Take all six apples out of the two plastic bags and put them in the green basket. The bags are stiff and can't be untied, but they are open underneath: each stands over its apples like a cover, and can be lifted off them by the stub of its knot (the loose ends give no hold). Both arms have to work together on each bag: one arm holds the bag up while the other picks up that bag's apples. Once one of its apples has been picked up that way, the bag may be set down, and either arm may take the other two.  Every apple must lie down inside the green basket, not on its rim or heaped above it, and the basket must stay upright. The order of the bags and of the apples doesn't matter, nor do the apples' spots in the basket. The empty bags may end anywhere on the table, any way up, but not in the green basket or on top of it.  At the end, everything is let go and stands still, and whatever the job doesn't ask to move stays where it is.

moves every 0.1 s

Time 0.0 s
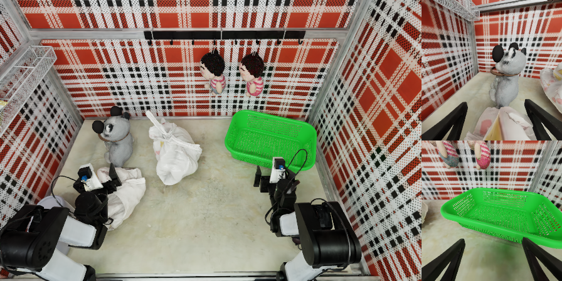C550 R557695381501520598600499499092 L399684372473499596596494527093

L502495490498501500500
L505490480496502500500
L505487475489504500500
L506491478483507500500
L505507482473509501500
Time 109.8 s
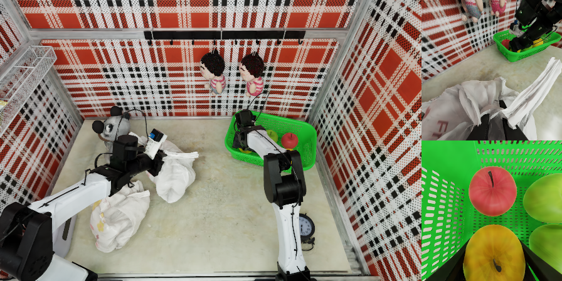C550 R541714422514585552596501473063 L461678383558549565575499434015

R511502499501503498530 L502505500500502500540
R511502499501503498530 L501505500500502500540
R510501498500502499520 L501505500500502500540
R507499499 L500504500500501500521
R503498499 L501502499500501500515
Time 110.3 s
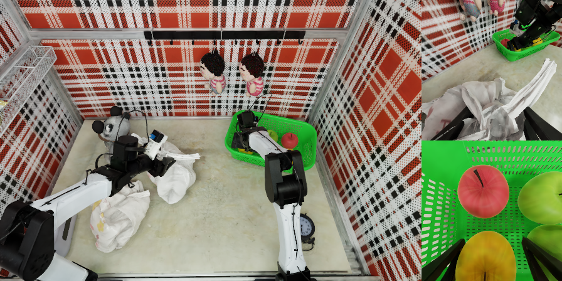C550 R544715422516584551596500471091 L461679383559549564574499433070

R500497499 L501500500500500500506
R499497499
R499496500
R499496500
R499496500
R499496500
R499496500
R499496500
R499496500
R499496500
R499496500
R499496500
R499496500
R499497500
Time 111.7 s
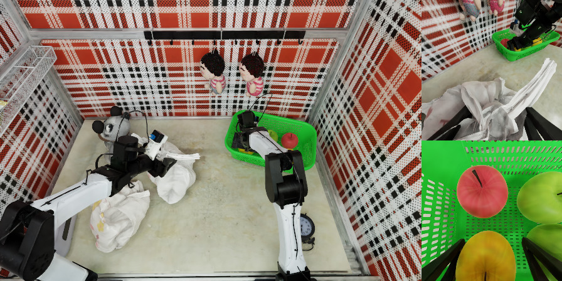C550 R544715422516584551596500471091 L461679383559549564574499433073

hold
hold
hold
R499486498 L493491493500500500507
R498472497 L486484485500500500507
R498458497 L481476478500501500511
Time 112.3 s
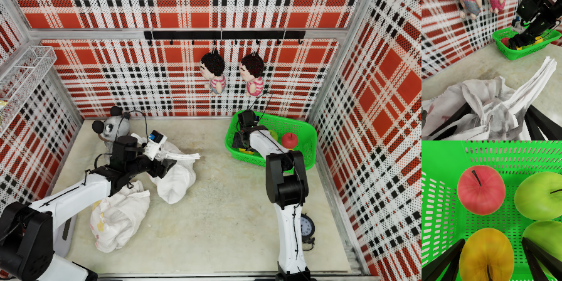C550 R544712421516585550596499471091 L460678382558549565575499433081

R498448499 L477468473501501500508
R498448497 L477470469500502500509
R498453493 L479478467498503501505
R497458491 L479482467497503501500
R497461490497501499500 L480483467497503501500
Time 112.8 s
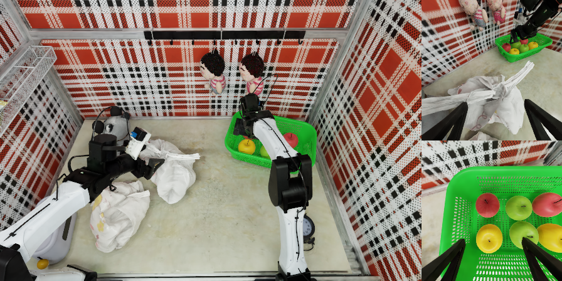C550 R544690421515583554596501471091 L451666374557547567576500435091

R497475491497501499500 L487489474498503500500
R499489493497501499500 L494494482498504500500
R500503493496501499500 L499499489498504500500
R500506496497501499500 L500501492498503500500
R499504500 L500499494
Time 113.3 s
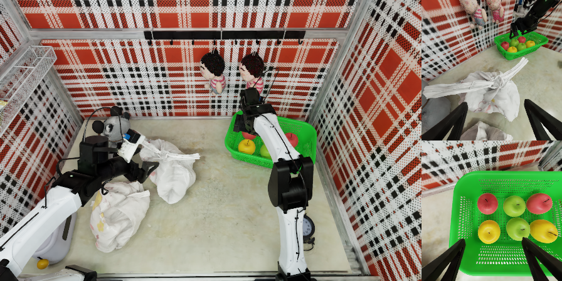C550 R544685419516584552596500471091 L448664370558549565575499434091

R499503501 L500497494
R499502502 L500497495
R499502502 L500496496
R499502502 L500496497
R499504502 L500497499
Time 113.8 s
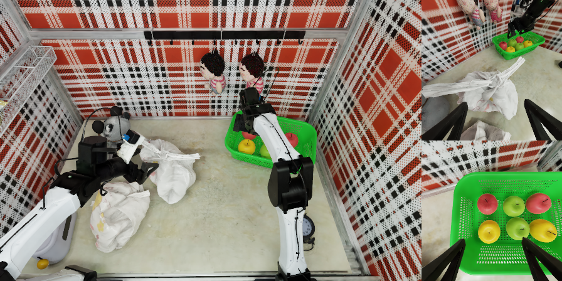C550 R543684419517584552595500470091 L448664369559549564574499433091

R500505502
R500505501
R500506501
R500506501
R500506501
R500505501
R500503501
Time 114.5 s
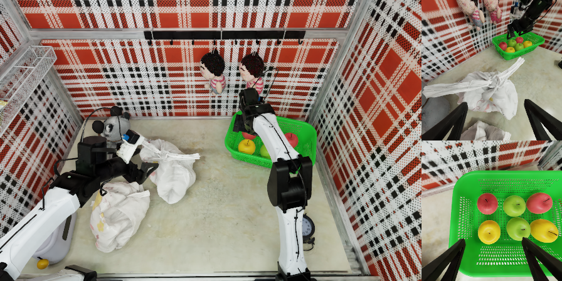C550 R543686419517584551595499470091 L448663369559549564574499433091

hold
hold
hold
hold
hold
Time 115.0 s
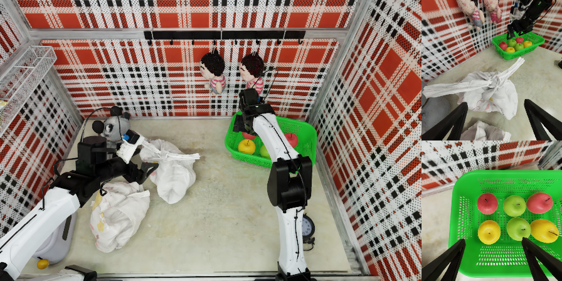C550 R543686419517584551595499470091 L448663369559549564574499433091

hold
hold
hold
hold
hold
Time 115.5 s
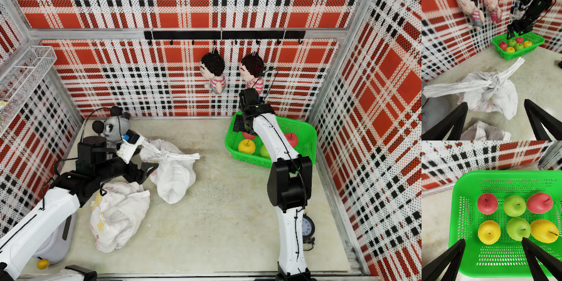C550 R543686419517584551595499470091 L448663369559549564574499433091

done
